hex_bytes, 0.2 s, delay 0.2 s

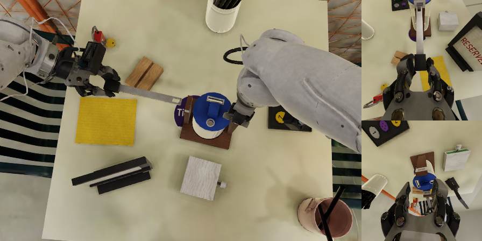R 138 708 194, 0 100 1, -42 1 -91, 56. L -173 767 268, 81 56 -20, -24 0 -97, 28. Camera 915, 0 97 23, 100 0 0

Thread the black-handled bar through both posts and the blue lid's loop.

81D7F383F8107FE70187C800800800800800800FFF
